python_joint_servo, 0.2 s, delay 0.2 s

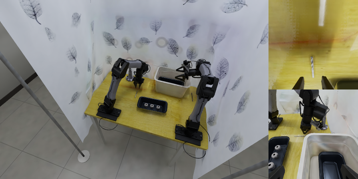R joints 3 108 100 -74 -69 -83, 365 -151 264, 0 94 -34, 100 0 2, 92. L joints -26 118 91 -74 6 -26, 304 167 59, -21 0 -98, 1 -100 0, 30. Camera -570 -74 998, 65 21 -73, 31 -95 0
right.servo_j([0.047, 1.889, 1.744, -1.291, -1.211, -1.455])
right.gripper.move(0.092)
left.servo_j([-0.450, 2.055, 1.592, -1.284, 0.106, -0.449])
left.gripper.move(0.030)

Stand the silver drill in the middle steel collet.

left.servo_j([-0.443, 2.069, 1.613, -1.333, 0.132, -0.473])
left.gripper.move(0.029)
